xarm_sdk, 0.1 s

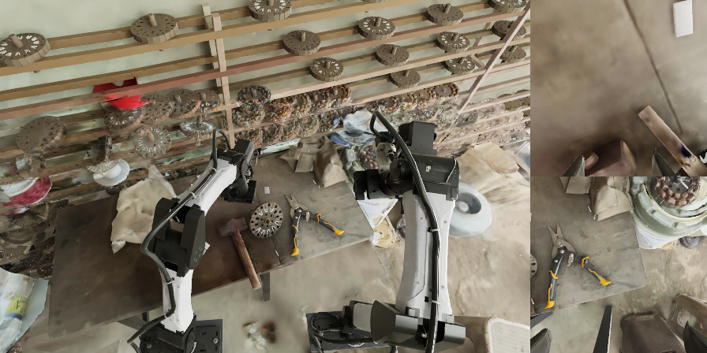R 271 -280 307, 47 -2 -88, -1 -100 2, 92. L 390 57 78, 11 -7 -99, -22 -97 5, 45. Camera -102 0 912, 57 -2 -82, -6 -100 -2
right.set_servo_cartesian([270.7, -280.4, 306.8, 178.7, -28.1, 0.2])
right.set_gripper_position(850)
left.set_servo_cartesian([390.0, 56.7, 78.4, 177.2, -7.0, -12.3])
left.set_gripper_position(414)

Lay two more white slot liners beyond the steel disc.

right.set_servo_cartesian([270.7, -280.4, 306.9, 178.7, -28.2, 0.2])
left.set_servo_cartesian([335.8, 118.9, 91.1, 178.8, -4.4, -27.9])
left.set_gripper_position(418)
